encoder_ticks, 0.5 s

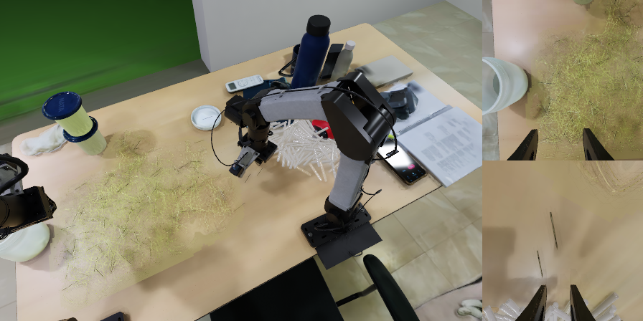R joints 24 100 63 -53 0 -94, 270 -227 36, -1 0 -100, 88 47 -1, 25. L joints -11 69 68 -65 -4 -10, 265 308 202, 41 -1 -91, -1 -100 1, 46. Camera -107 -8 742, 48 -21 -85, -42 -91 -1
2324,3190,2760,1447,2044,982,25,1918,2828,2817,1309,1999,1936,46

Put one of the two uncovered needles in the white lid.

2335,3152,2694,1477,2051,956,26,1918,2828,2817,1309,1999,1936,46
